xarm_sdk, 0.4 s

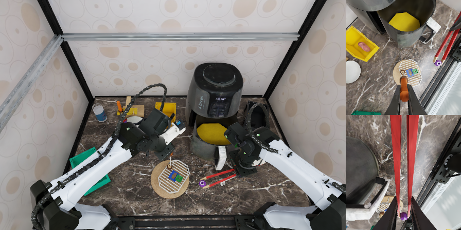R 173 -209 158, 1 -2 -100, -97 -25 -1, 25. L 234 60 245, 31 -43 -85, -81 -59 0, 15. Camera -121 58 884, 63 -2 -78, -2 -100 1
right.set_servo_cartesian([173.2, -209.5, 157.9, -179.6, -1.2, -75.7])
right.set_gripper_position(229)
left.set_servo_cartesian([233.6, 59.9, 244.8, 179.9, -31.9, -53.6])
left.set_gripper_position(133)

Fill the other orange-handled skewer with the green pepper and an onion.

right.set_servo_cartesian([172.9, -209.5, 157.9, -179.6, -1.2, -75.7])
right.set_gripper_position(127)
left.set_servo_cartesian([236.5, 60.1, 241.6, 180.2, -31.3, -52.7])
left.set_gripper_position(0)
